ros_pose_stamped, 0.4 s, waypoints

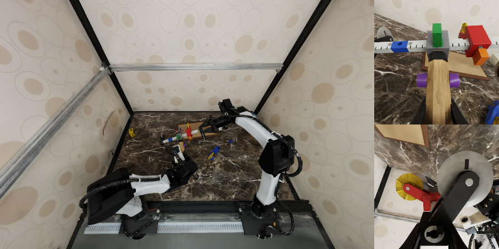R 384 -31 218, -1 82 -57, -96 -16 -22, 30. L 278 86 132, 95 -1 -32, 10 -94 32, 28. Camera -55 64 799, 63 -1 -77, -1 -100 0
right_pose: {position: {x: 0.3841, y: -0.0305, z: 0.2176}, orientation: {x: -0.707, y: 0.532, z: 0.283, w: 0.370}}
right_gripper: {position: 0.0299}
left_pose: {position: {x: 0.2776, y: 0.0862, z: 0.1316}, orientation: {x: 0.800, y: 0.136, z: 0.576, w: 0.103}}
left_gripper: {position: 0.0277}

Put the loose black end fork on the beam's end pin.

right_pose: {position: {x: 0.3811, y: -0.0181, z: 0.2076}, orientation: {x: -0.708, y: 0.532, z: 0.284, w: 0.367}}
right_gripper: {position: 0.0000}
left_pose: {position: {x: 0.2760, y: 0.0833, z: 0.1311}, orientation: {x: 0.801, y: 0.134, z: 0.574, w: 0.104}}
left_gripper: {position: 0.0000}
